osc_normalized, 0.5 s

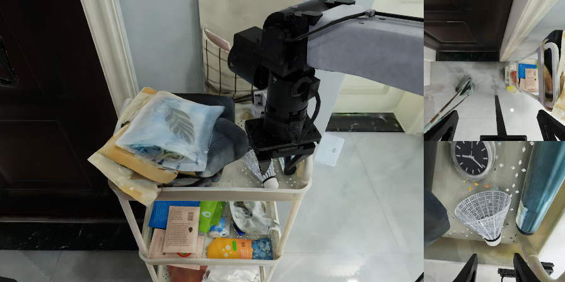R 243 -113 64, -2 -3 -100, 20 -98 3, 43. L 269 333 221, 46 -2 -89, 1 -100 2, 95. Camera -83 -7 470, 69 1 -73, 1 -100 0

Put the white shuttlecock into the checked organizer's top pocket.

[-0.012, 0.007, -0.126, -0.011, 0.019, 0.001, 0.10, 0.000, 0.000, 0.000, 0.000, 0.000, 0.000, -1.00]
